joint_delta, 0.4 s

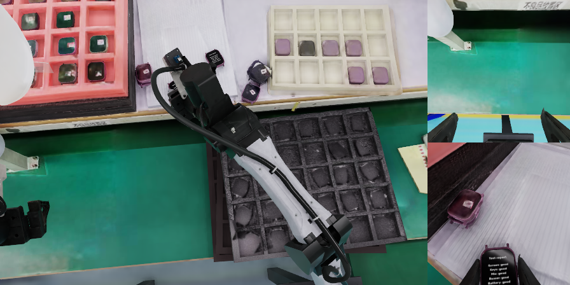R joints 32 129 134 -43 1 1, 522 28 276, 68 42 -60, 52 -85 0, 39. L joints 13 76 98 -85 6 11, 269 347 316, 46 1 -89, 1 -100 0, 92. Camera 175 -21 949, 30 -3 -95, -9 -100 0

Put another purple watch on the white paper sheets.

R501504510497499491489
